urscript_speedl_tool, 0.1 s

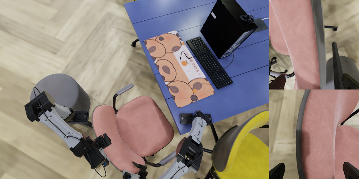R -27 959 -121, -63 63 45, 49 -12 86, 92. L -187 928 21, 21 97 11, -83 24 -51, 92. Camera 978, 0 93 36, 100 0 0

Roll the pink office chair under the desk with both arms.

speedl(in_tool([0.007, -0.001, 0.006, 0.00, 0.00, 0.00]), a=5) # right
rq_move(0) # right
speedl(in_tool([-0.001, 0.000, 0.014, 0.00, 0.00, 0.00]), a=5) # left
rq_move(0) # left
